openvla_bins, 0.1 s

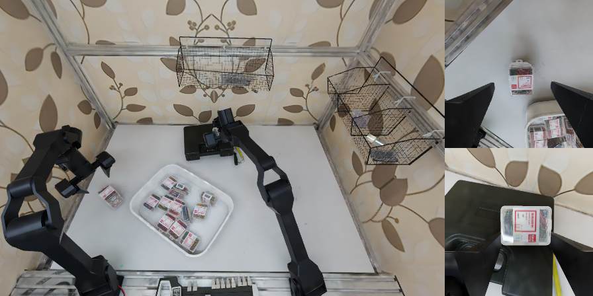R -5 -63 961, -23 -6 97, 93 -30 21, 62. L -468 132 751, 2 63 78, 61 -62 49, 79. Camera 791, 0 -64 -77

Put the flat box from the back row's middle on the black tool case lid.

128 128 128 128 128 128 166 128 128 128 128 128 128 234
